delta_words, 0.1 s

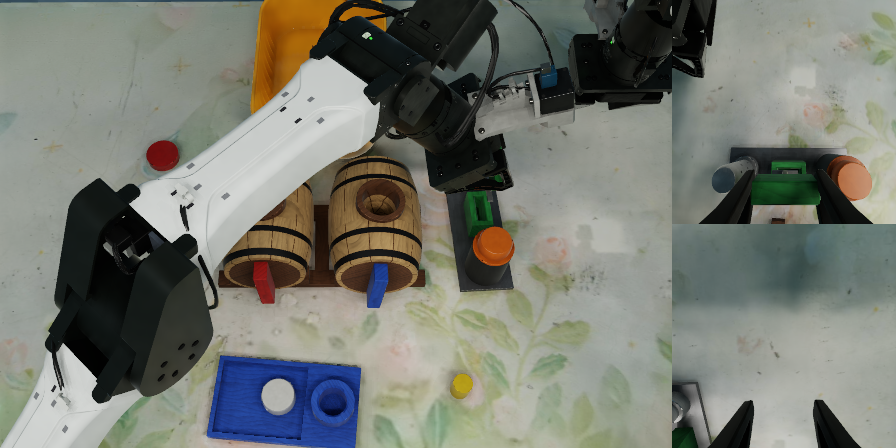R 295 649 499, -2 98 18, 100 2 2, 44. L 164 608 387, 65 76 5, 6 2 -100, 44. Camera 730, 0 89 46, 100 0 0

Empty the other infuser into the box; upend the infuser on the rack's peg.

R left 2 up 14 away 4 tipaway 2 tipleft 1 close 1 L left 4 down 18 near 3 tipnear 1 tipleft 3 close 44
